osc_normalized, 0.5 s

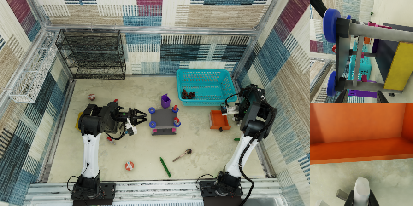R 377 -480 28, -3 1 -100, 99 -14 -3, 17. L 368 66 72, 0 -100 -3, -14 3 -99, 36. Camera -168 33 982, 57 -3 -82, -2 -100 1

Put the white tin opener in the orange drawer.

[0.007, 0.293, 0.159, -0.005, 0.009, 0.082, 1.00, -0.026, 0.074, 0.021, 0.049, 0.292, 0.174, 0.21]
